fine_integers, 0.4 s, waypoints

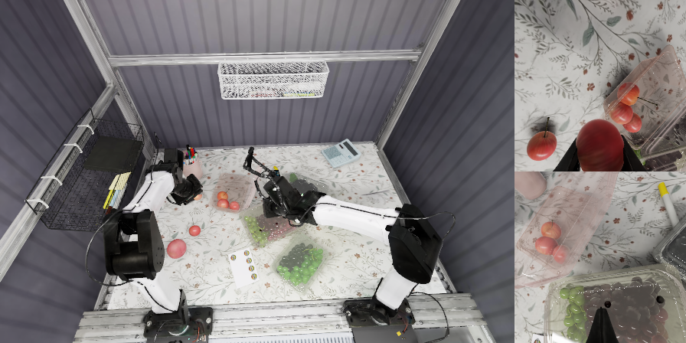R 330 10 138, 58 31 -76, 25 -95 -20, 0. L 390 278 125, 33 -21 -92, 51 -78 36, 34. Camera -127 64 870, 64 -2 -77, -4 -100 -1
32982,962,13816,-27000,-2572,-9315,0,38994,27765,12467,26848,8401,3747,3377

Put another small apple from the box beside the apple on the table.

32968,953,13833,-27009,-2583,-9298,15,35327,32727,8606,27196,10653,3077,3080
